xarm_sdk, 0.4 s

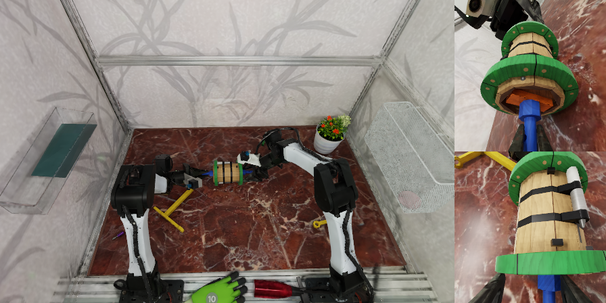R 419 -22 66, -5 74 -67, 100 7 0, 56. L 430 147 54, 29 -94 -20, -60 -2 -80, 12. Camera -124 66 885, 63 -1 -78, -1 -100 1
right.set_servo_cartesian([419.3, -22.1, 65.7, -179.7, -48.0, 93.7])
right.set_gripper_position(510)
left.set_servo_cartesian([430.4, 146.8, 53.5, -103.8, -34.2, -154.7])
left.set_gripper_position(106)

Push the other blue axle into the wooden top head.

right.set_servo_cartesian([430.7, -35.7, 61.9, -182.5, -45.9, 94.2])
right.set_gripper_position(846)
left.set_servo_cartesian([431.1, 145.4, 55.5, -103.6, -34.1, -154.8])
left.set_gripper_position(0)
